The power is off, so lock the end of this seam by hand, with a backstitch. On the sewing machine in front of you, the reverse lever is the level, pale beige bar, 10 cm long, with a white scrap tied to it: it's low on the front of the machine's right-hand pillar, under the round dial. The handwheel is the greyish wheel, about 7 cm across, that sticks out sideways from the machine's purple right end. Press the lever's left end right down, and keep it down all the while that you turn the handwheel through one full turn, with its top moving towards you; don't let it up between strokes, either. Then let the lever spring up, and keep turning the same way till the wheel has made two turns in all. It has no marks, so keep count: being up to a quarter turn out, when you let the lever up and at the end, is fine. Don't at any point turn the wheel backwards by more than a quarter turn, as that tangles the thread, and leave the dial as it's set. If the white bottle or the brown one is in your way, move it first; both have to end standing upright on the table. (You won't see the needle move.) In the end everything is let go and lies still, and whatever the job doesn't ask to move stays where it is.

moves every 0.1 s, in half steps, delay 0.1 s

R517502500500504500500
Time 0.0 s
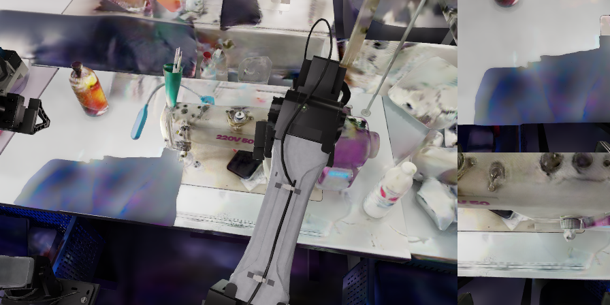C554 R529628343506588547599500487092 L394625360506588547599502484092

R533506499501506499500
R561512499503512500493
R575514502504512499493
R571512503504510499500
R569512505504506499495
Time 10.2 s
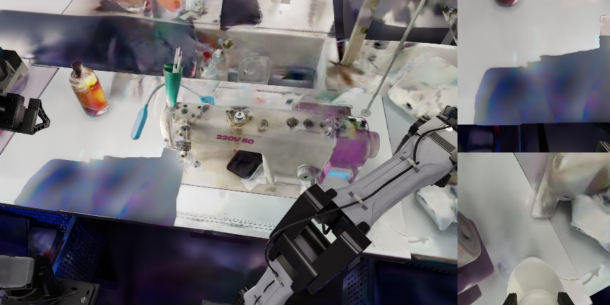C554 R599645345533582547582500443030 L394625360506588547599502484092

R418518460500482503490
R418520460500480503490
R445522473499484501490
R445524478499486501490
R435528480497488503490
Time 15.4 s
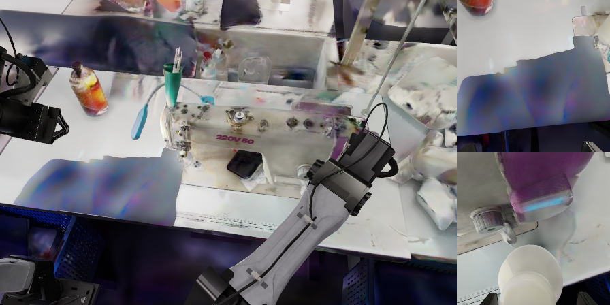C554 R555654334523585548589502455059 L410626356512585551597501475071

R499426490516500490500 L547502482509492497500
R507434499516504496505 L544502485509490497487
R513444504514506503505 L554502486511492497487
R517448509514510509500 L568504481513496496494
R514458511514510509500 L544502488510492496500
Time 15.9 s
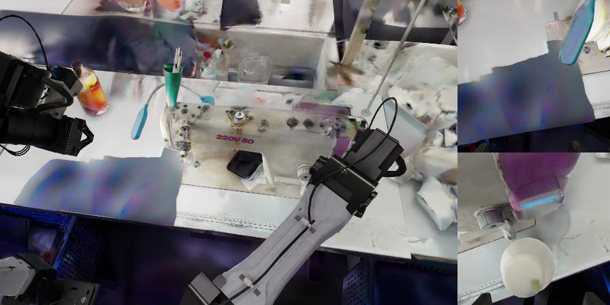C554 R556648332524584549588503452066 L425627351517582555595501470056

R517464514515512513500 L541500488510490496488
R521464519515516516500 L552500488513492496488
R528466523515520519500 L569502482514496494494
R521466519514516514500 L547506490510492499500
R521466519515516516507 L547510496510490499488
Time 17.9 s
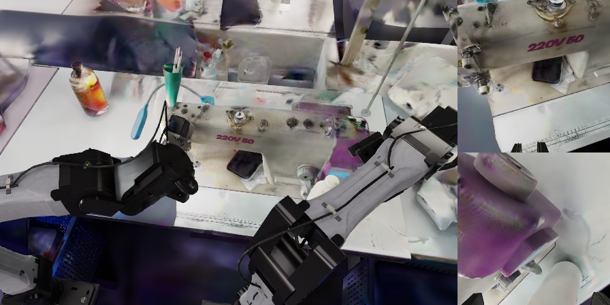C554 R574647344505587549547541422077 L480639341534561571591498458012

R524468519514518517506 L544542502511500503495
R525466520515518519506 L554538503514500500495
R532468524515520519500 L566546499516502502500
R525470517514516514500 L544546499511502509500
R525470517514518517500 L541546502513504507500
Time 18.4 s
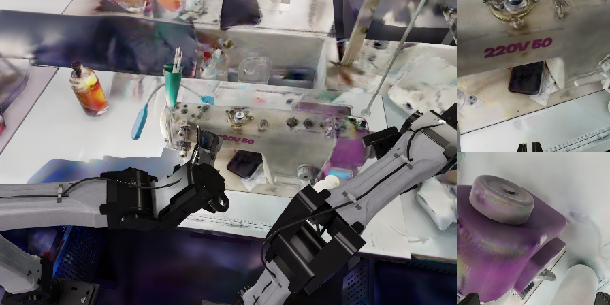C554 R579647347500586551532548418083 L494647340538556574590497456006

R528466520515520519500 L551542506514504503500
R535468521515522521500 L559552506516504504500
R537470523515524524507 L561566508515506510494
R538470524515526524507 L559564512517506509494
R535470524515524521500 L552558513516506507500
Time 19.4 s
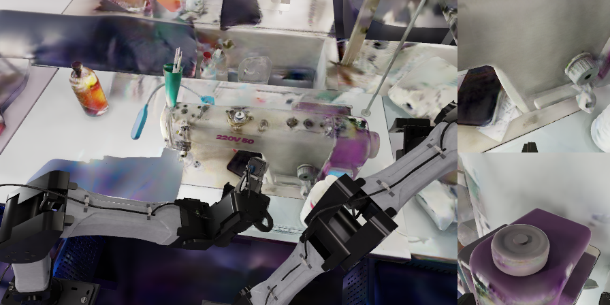C554 R591647355491582556494556417089 L519666344548541577585498448000

R511470506513506504500 L521524516508502503500
R510470504513504502500 L522528517507502504500
R510474501510504501500 L521526519507502504500
R511474503510504501500 L521514519507500501500
R510474501510504501500 L521506519506500500500
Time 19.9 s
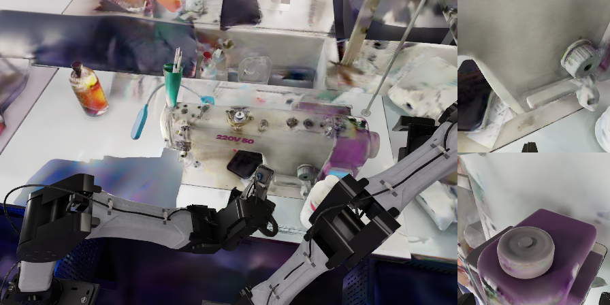C554 R592646356490581557489556418089 L522672345549539578584501446000

R507474501511502500500 L521502516506502497500
R507474501510502499500 L522500517506502497500
R506474500510502499500 L521504516
R506474500509500497500 L518506516
R506476500509500497500 L515500513
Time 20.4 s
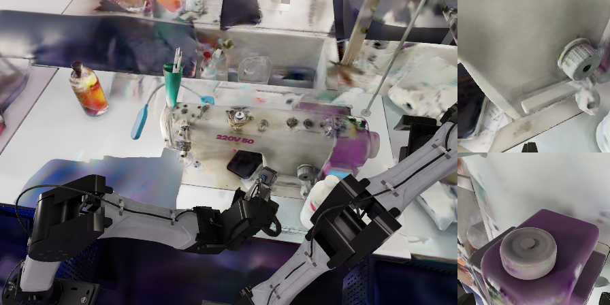C554 R592646356490580559487557419089 L525674346550538578584502446000

R503484500 L513494513
R500494500 L513492510
L513492510
L511492511
L508494509
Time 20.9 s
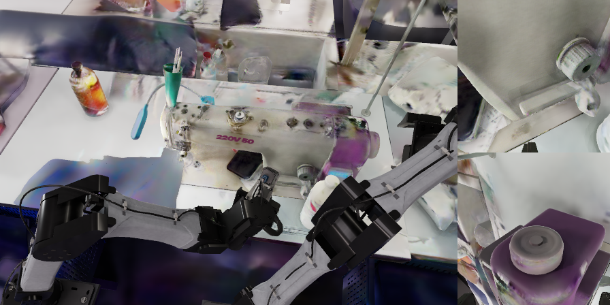C554 R593644356490578561487560421089 L526674347550537578584502445000

L504498504
hold
hold
hold
hold
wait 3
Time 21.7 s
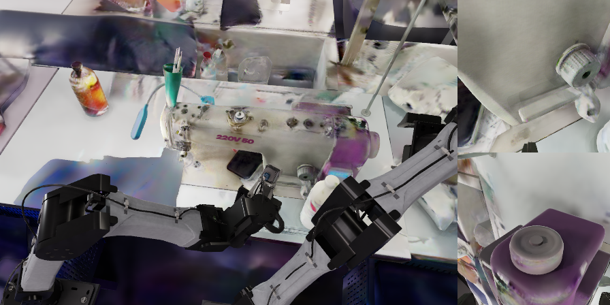C554 R593644356490578561488560421089 L526674348550537578584502445000

R499508507 L506500509
R497518517499500501500 L511502517
R491540531497498506500 L518506533497500503500
R486558539496498510500 L522510543494500506500
R480572548493496513500 L525510545493500507500
R476578552490496515500 L527510544491500506500
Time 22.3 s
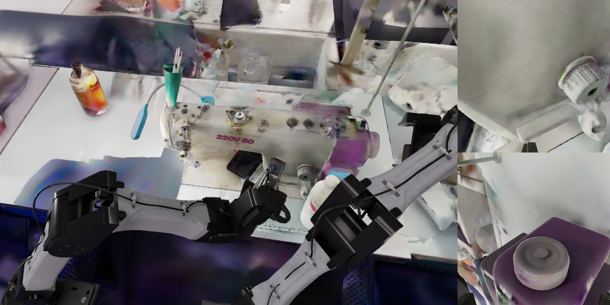C554 R595646359492577563490562422089 L530674354549538578584502446000

R478580547484498515500 L521508530493502504500
R481582541481500515500 L515508521494502503500
R484574535479502513500 L506520509
R487562532477502508500 L503532503
R488552531477502505500 L497544500
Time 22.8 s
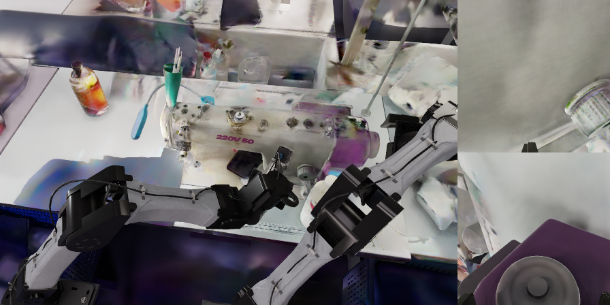C554 R592658367485581557488556418089 L534675359549541577584501446000

R488548528477502503500 L496548499
R491538520482502501500 L492540500
R493534513483504503500 L487544498497500506500
R493528510486504503500 L486544497497500506500
R493526510489502503500 L483550497497500508500
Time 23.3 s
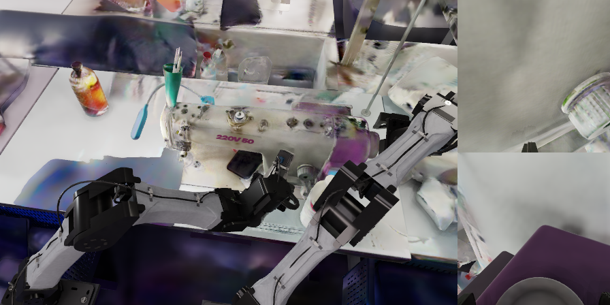C554 R591663371484585550487548413089 L536678360551539577584499445000

R490524510491502503500 L480554497496500510500
R491522508493500504462 L480552497496500510500
R490520507493500504462 L479546498497500508500
R490520507494500503482 L482542498497498508500
R491520508494500503485 L479546498496498510500
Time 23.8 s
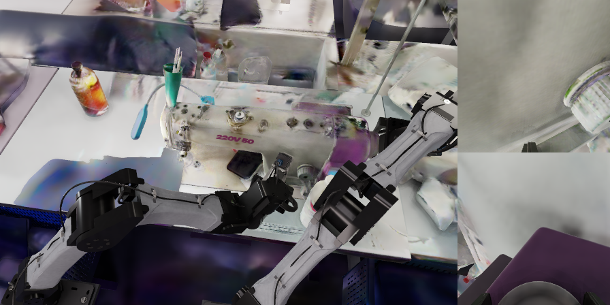C554 R591663371485586548487547412067 L536681360551539577583499445000

R491520508494500503485 L480548497496498510500
R491520508494500503485 L480550497496498510500
R491518508494500503490 L480552497496498510500
R491518508 L479554498497498511500
R491518508 L479558498496498513500
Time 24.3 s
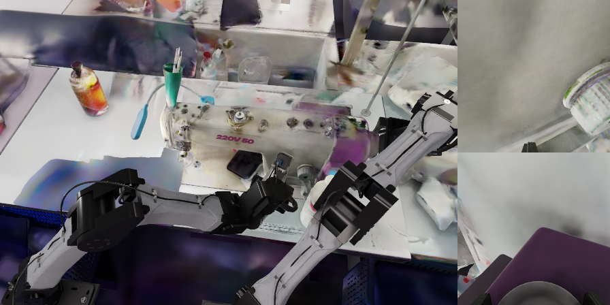C554 R591663371485586548487546412067 L536681360551538577583498445000

R491518508 L477560497496498513500
R491518508 L477560497496498513500
R491518508 L476560498494498514500
R491518508 L475560497496498516500
R491518508 L475560497496498516500
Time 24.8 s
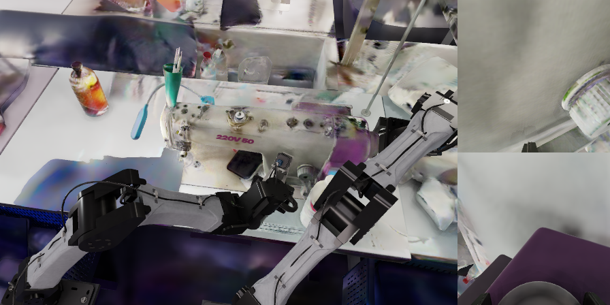C554 R591663371485587548487546412067 L536681360552537577583497445000

R491518508 L475558497496500516500
R491518508 L475558497494498514500
R491518508 L477556497496498516500
R491518508 L482546498496500513500
R491518508 L483544497496500513500
R491518508 L484540498496500510500
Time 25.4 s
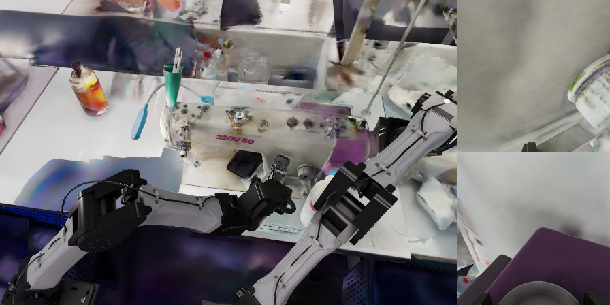C554 R591663371485587548487546412067 L535683360551538577584498445000

R491518508 L489536497496500510500
R491518508 L489534497496500510500
R491518508 L489534497497500508500
R491518508 L489532497497500508500
R491518508 L489534497497500508500
R491518508 L492530497497500508500
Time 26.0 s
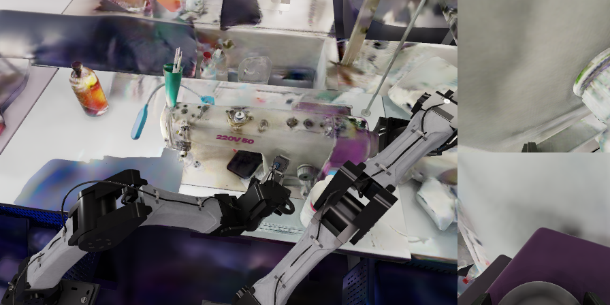C554 R591663371485587548487546412067 L534684360550539577584499446000

R491518508 L494526497497500506500
R491518508 L496522499497500506500
R491518508 L497522497
R491518508 L497520497
R491518508 L500516497
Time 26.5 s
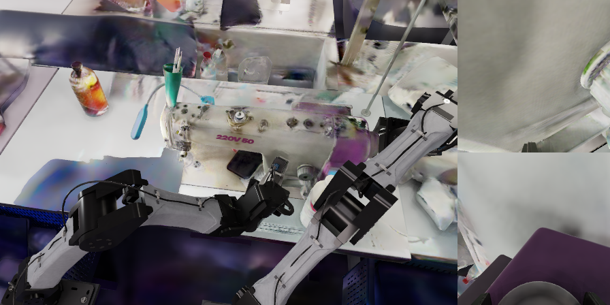C554 R591663371485587548487546412067 L533685360549540577584501446000

R491518508 L500512497
R491518508 L500512497
R491518508 L500512497
R491518508 L500512497
R491518508 L500512497
R491518508 L500512497
R491518508 L500512497
R491518508 L500512497
R491518508 L500512497
R491518508 L500512497
R491512511510500501490 L500512497
R491506514523500500490 L500512497
R491506514535500499490 L500512497
R491506517545498500490 L500512497
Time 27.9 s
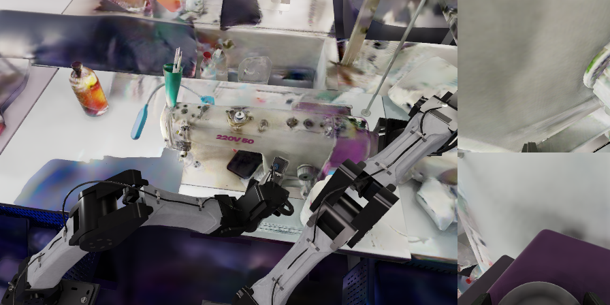C554 R591663371488584553488552415067 L533686360549540578584501447000

R490506518552496502490 L500512497
R489506520552496502490 L500512497
R490506521552496502490 L500512497
R490506521552496502490 L500512497
R490506521552496502490 L500512497
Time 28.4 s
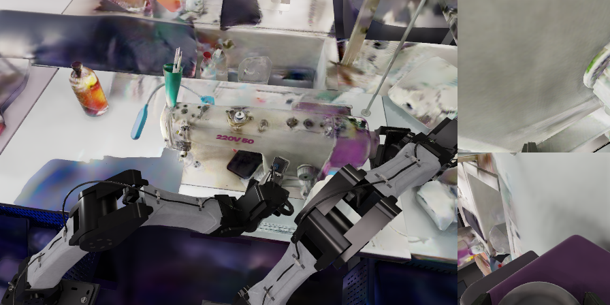C554 R591662372492561579491579439067 L533686360549540578584501447000

R490506521551496500490 L500512497
R490506521547498499490 L500512497
R491506520542502497490 L500512497
R494504520540504497490 L500512497
R494502520538504499490 L500512497
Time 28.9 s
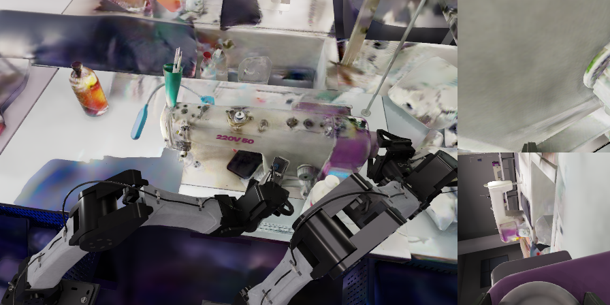C554 R591660373490523597496597477066 L533686360549540578584501447000

R494500520538506499490 L500512497
R494498520540506500490 L500512497
R496494518537506500490 L500512497
R496492518534506500490 L500512497
R497494520520508503527 L500512497
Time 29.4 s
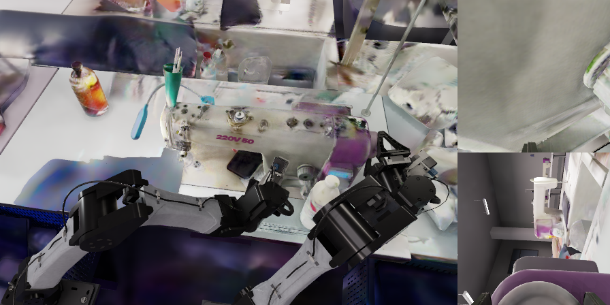C554 R591659373490491599501600509066 L533686360549540578584501447000

R497496520510506504527 L500512497
R498492513504504501517 L500512497
R510484496 L500512497
R506482494 L500512497
R504484496 L500512497
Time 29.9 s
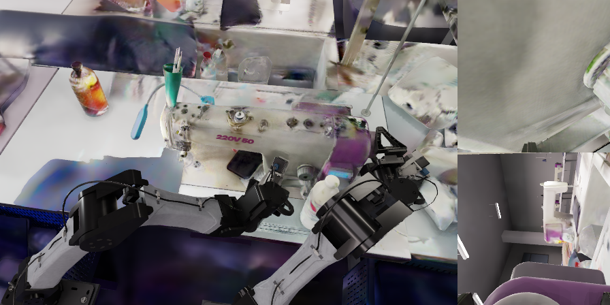C554 R590660376493486599498599514091 L533686360549540578584501447000

R504480496489500497500 L500512497
R504476496477500500500 L500512497
R499464493468500493500 L500512497
R493466490465496487500 L500512497
R487462490463492480500 L500512497
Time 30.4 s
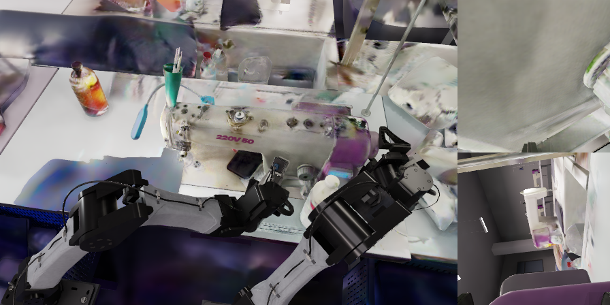C554 R593664377496505600485599495092 L533686360549540578585501447000

R484458493466488477500 L500512497
R487458493468486473500 L500512497
R492458497468486473500 L500512497
R494458500466488471500 L500512497
R500460500466488471500 L500512497
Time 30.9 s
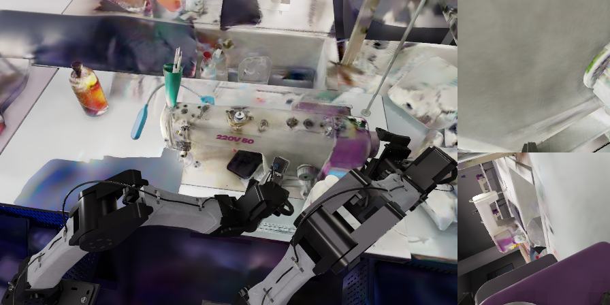C554 R590666375489540591478588459092 L533686360549540578585501447000

R503464500465490476500 L500512497
R506476500462490481500 L500512497
R510498499459492487500 L500512497
R511512494455494491500 L500512497
R514514492453494493500 L500512497
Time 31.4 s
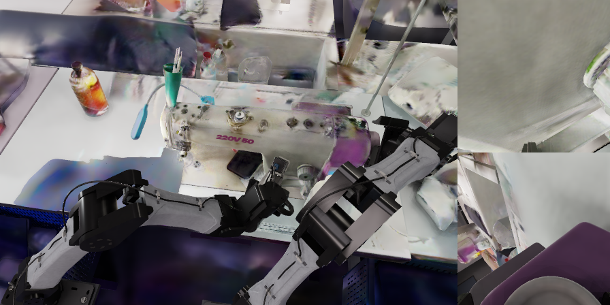C554 R588662374485566574483572432092 L533686360549540578585501447000

R514510492453494493500 L500512497
R516514490459494493500 L500512497
R516522487463496491500 L500512497
R517520489477496491500 L500512497
R516512490487498493500 L500512497
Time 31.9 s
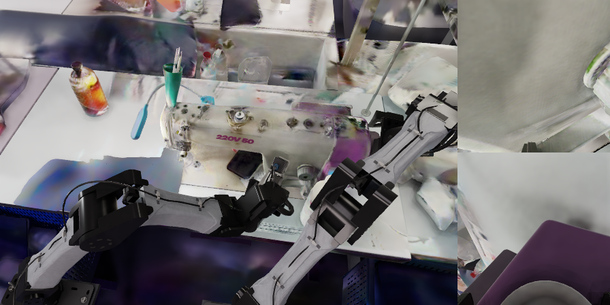C554 R588665373482585550484547413092 L533686360549540578585501447000

R510502490494498494460 L500512497
R506498492499498496460 L500512497
R503498494500496497480 L500512497
R503496497501496499489 L500512497
R503496497501496499489 L500512497
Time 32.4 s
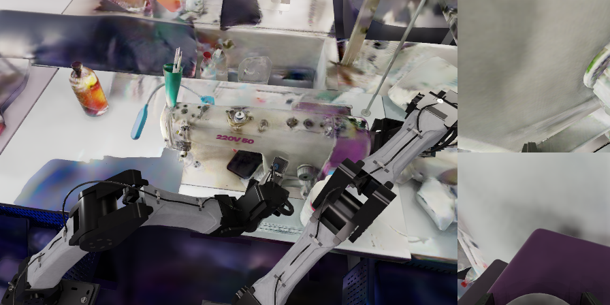C554 R589666372484588545484543411062 L533686360549540578585501447000

R503496497501498499489 L500512497
R503490500516498496490 L500512497
R503484503528498495490 L500512497
R499484507541496493490 L500512497
R497482508547496493490 L500512497
